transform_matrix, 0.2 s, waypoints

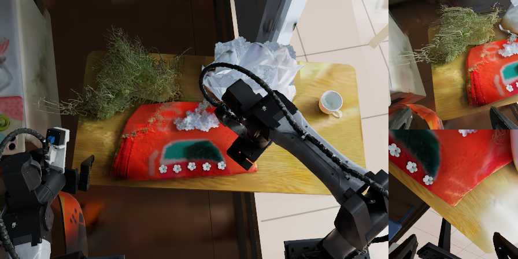R 262 -132 139, -1 0 -100, 70 -71 0, 93. L 265 292 186, 71 -25 -66, -32 -95 1, 93. Camera 4 30 1124, 31 -2 -95, -8 -100 0
right matrix: 0.714 0.700 -0.008 0.262 0.700 -0.714 -0.003 -0.132 -0.008 -0.004 -1.000 0.139; gripper: 0.093
left matrix: 0.624 -0.321 0.713 0.265 -0.205 -0.947 -0.247 0.292 0.754 0.007 -0.656 0.186; gripper: 0.093

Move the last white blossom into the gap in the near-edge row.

done
